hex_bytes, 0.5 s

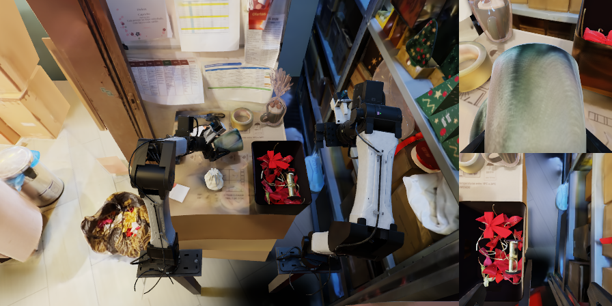R 307 612 457, 0 89 46, 100 -1 2, 95. L -23 842 600, 83 47 31, 35 -1 -94, 79. Camera 921, 0 83 55, 100 0 0

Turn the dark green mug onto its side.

8008008008008008000006418588937E37CC7A79CE
